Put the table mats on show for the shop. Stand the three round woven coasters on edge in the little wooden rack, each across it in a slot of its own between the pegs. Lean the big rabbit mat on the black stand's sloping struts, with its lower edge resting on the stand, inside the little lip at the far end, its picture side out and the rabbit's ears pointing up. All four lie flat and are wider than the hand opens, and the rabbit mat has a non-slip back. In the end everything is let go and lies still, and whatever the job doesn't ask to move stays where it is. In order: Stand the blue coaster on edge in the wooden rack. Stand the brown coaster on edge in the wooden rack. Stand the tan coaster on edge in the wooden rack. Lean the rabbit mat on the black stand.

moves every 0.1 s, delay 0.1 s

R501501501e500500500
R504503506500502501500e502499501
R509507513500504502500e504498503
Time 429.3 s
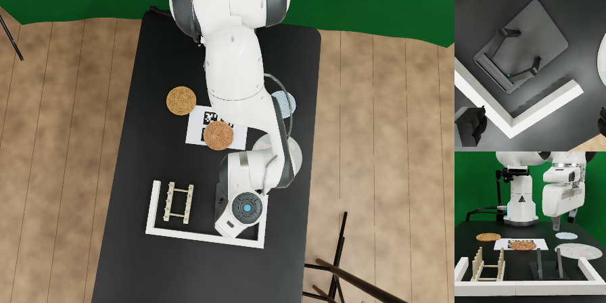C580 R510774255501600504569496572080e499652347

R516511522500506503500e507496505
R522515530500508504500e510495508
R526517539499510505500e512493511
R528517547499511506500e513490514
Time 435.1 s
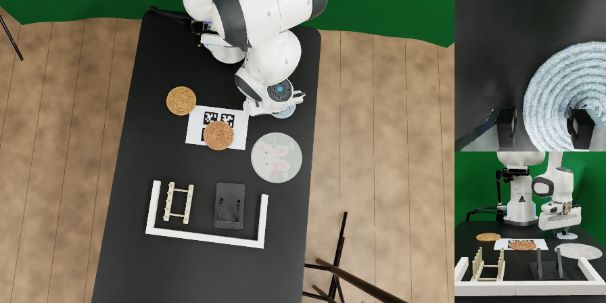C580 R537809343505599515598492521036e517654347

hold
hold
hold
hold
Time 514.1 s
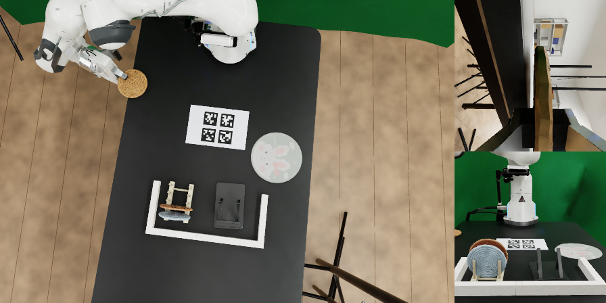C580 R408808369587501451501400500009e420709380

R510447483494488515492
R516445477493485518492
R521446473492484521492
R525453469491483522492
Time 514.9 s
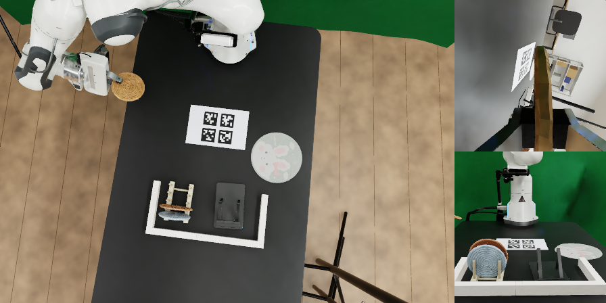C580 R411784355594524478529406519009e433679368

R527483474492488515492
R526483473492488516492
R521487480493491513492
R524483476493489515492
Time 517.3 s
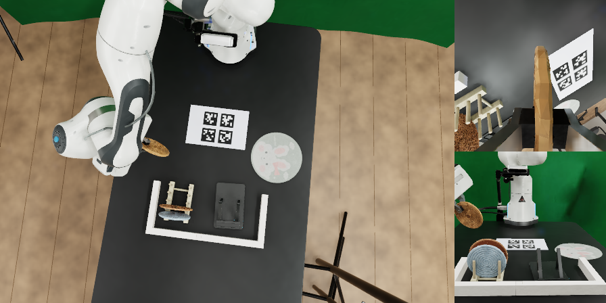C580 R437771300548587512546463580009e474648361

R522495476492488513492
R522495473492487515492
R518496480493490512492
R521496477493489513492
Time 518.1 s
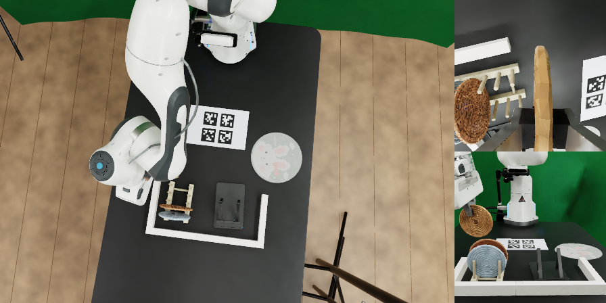C580 R445770281520598508530486594009e481647359

R517496479493491512492
R520499479494492511492
R518501480495493509492
R515503481495494509492
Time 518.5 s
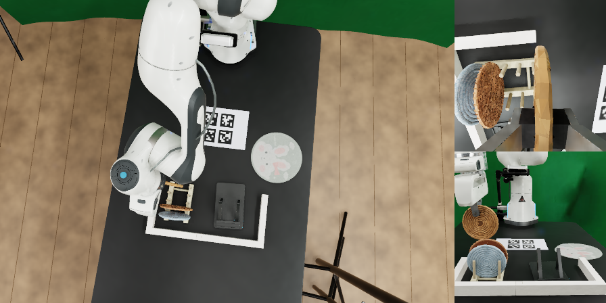C580 R449769272507600504520495598009e484647357

R514507482497496506492
R512510485498498504492
R509511486
R507510487
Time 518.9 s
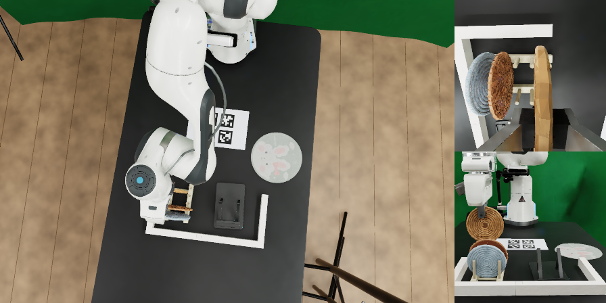C580 R453770267501600501514499599009e486648355

R506509487
R505507489
R506507489
R506507490
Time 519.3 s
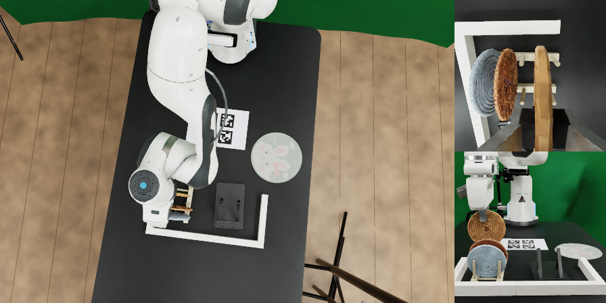C580 R454772265501600501514499599009e485649353

R506507490
R506506492
R505505494
R504504495
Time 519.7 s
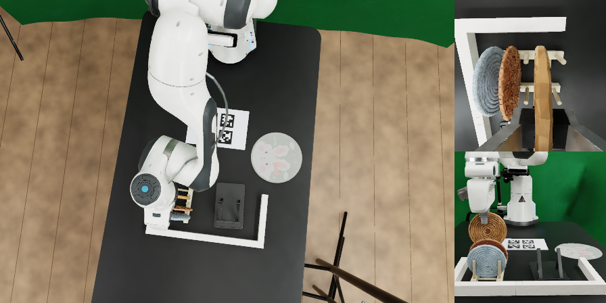C580 R455773263501600501514499599009e485650352

R503503496
R503503496
R503503497
R502502499
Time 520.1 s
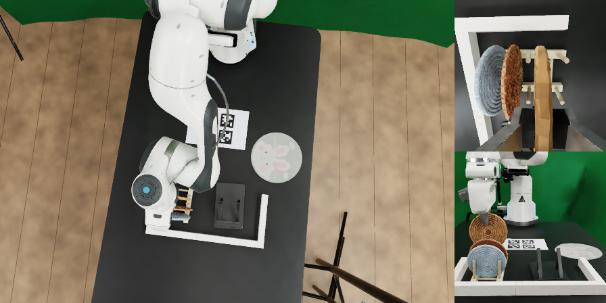C580 R455773262501600501515499599009e485650351

hold
hold
R498499501
R498499501
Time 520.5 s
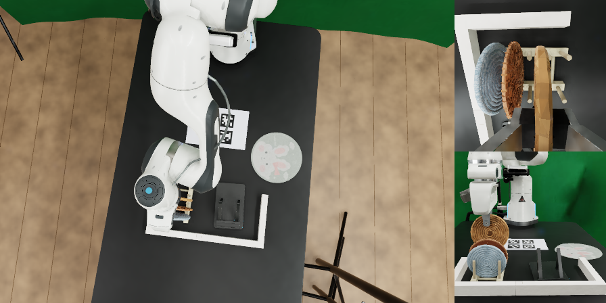C580 R456774262500600500515500599009e486651350

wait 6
R500503500
R500507500
R500514501
R500522501
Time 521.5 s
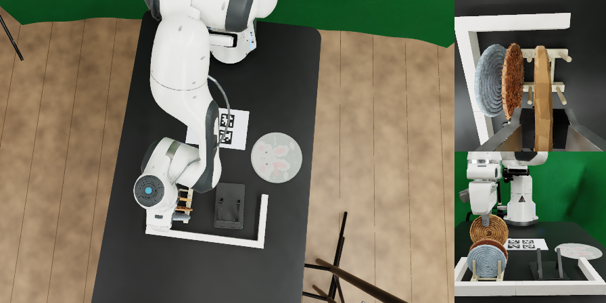C580 R456774262500600500515500599009e486651350

R500527501
R500529501
R501526500
R501519500
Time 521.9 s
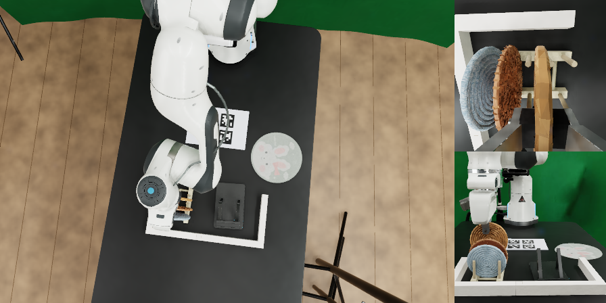C580 R455781262500600500515500599009e485653347

R501515499
R500511498
R500510498
R500511498
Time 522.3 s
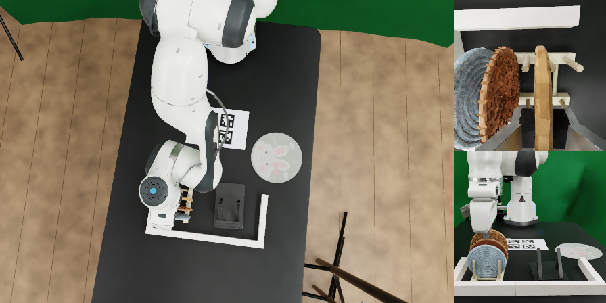C580 R455785263500600501515499599009e484655345

R500512498
R501512498
R501509498
R501506498
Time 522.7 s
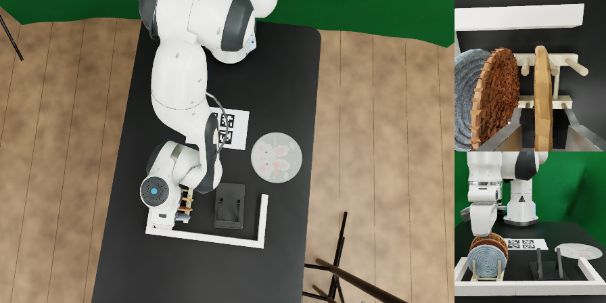C580 R455787262499600501515499599009e484657343

R501504498
R501502498
R501502499
R501502499
R501502500
hold
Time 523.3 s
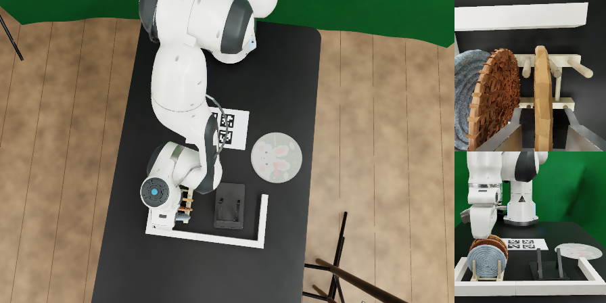C580 R455788262499600501515499599009e483658343

hold
hold
hold
R501500500500500500514
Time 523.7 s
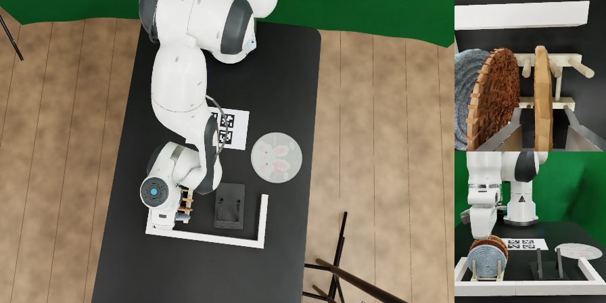C580 R455789262500600500515500599009e483658342

R500500500500500500507
hold
hold
hold
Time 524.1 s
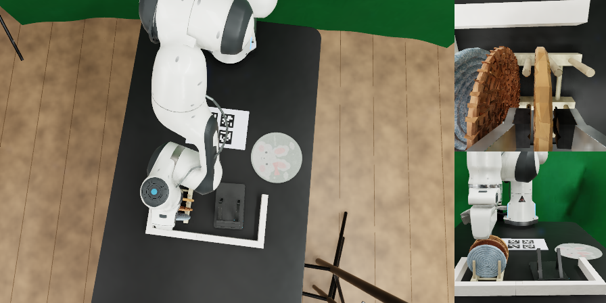C580 R456789262500600500515500599016e483658342

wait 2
R500495500
R500490500
R500475500
R500461501
R501444504
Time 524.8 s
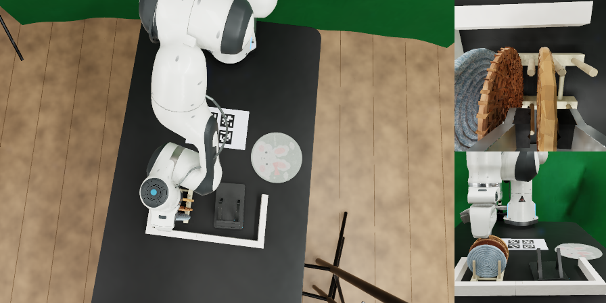C580 R455787261500600500515500599016e484657343

R501430506
R501435509
R501445510
R500466512
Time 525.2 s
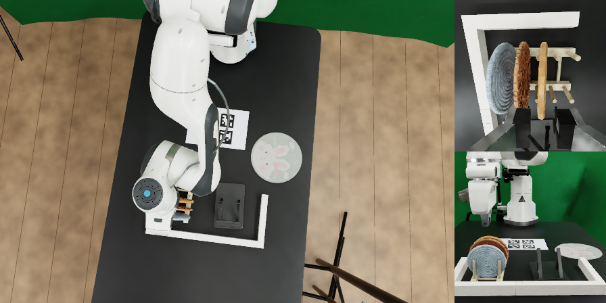C580 R455771259501600499515501599016e486651350

R500483512
R500495512
R500499512
R500498512
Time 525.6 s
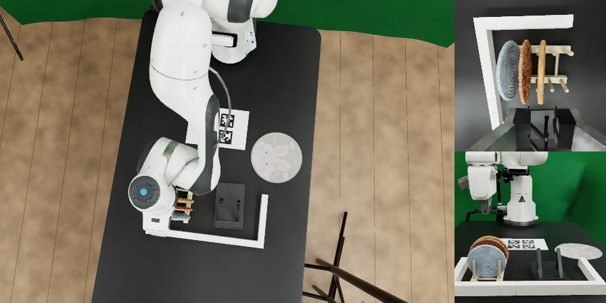C580 R456765259501600498514502599016e487648354

R499498511
R499497510
R500495507
R501494505
